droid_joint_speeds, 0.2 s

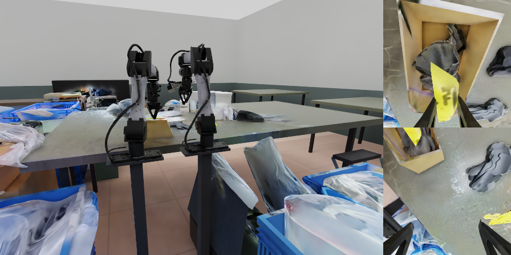R joints -3 104 102 -86 -4 -66, 340 -166 194, 5 8 -100, 89 -45 1, 90. L joints -20 113 95 -72 1 -114, 351 25 112, 1 -1 -100, 100 6 1, 27. Camera -816 211 344, 91 -33 -25, -34 -94 0

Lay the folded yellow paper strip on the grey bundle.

[0.00, 0.00, 0.00, 0.00, 0.00, 0.00, 0.01, 0.01, 0.05, -0.09, 0.09, 0.00, 0.00, 0.75]
